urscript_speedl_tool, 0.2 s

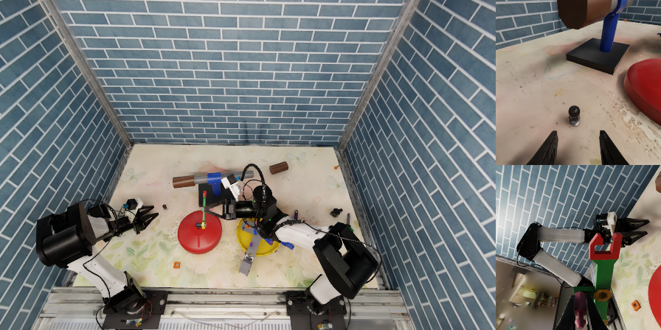R -115 659 340, -100 2 0, 1 90 43, 10. L -382 850 427, 73 28 62, 65 -2 -76, 39. Camera 899, 1 78 63, 100 -2 0

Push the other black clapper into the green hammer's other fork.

speedl(in_tool([-0.010, 0.014, -0.013, -0.16, 0.23, -0.66]), a=5) # right
rq_move(255) # right
speedl(in_tool([0.002, -0.001, 0.001, 0.00, -0.01, 0.02]), a=5) # left
rq_move(143) # left
